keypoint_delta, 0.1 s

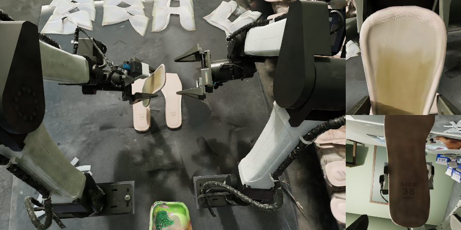R 34 480 270, -97 25 -2, 6 16 -99, 93. L -45 523 269, 93 33 13, 8 16 -98, 75. Camera 749, 3 95 30, 100 -3 0

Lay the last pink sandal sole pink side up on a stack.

R500500500500499504500501496 L504489503504480507511481478
